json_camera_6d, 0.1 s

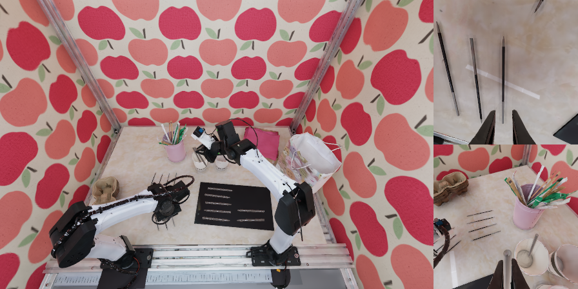R -79 26 799, -77 10 63, 39 -71 59, 7. L -208 315 831, -7 55 83, 89 -34 29, 18. Camera 890, 1 -63 -78
{"right": {"position": [-0.079, 0.026, 0.799], "rotation": [-0.506, -0.696, -0.509, 0.385, -0.711, 0.588], "gripper": 0.007}, "left": {"position": [-0.208, 0.315, 0.831], "rotation": [-0.443, -0.766, 0.465, 0.894, -0.337, 0.295], "gripper": 0.018}}

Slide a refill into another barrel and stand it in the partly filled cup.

{"right": {"position": [-0.085, 0.007, 0.812], "rotation": [-0.468, -0.700, -0.540, 0.384, -0.711, 0.590], "gripper": 0.000}, "left": {"position": [-0.208, 0.315, 0.831], "rotation": [-0.443, -0.766, 0.465, 0.894, -0.337, 0.295], "gripper": 0.019}}
